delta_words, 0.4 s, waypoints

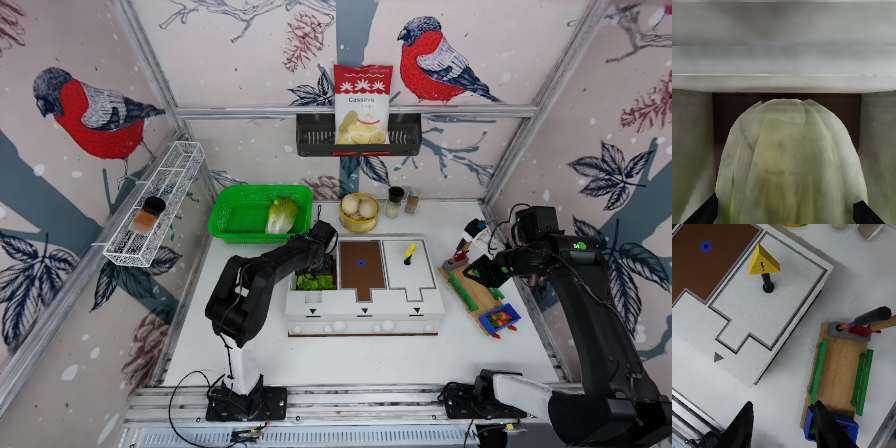R 346 613 370, -30 87 40, 81 2 58, 43. L -70 820 495, -1 94 33, 100 0 2, 72. Camera 878, 0 76 65, 100 0 0

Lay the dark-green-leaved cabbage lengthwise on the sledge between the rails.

R left 30 up 26 away 25 tipnear 12 cw 8 tipleft 28 open 22 L left 3 up 42 near 9 tipnear 2 close 41
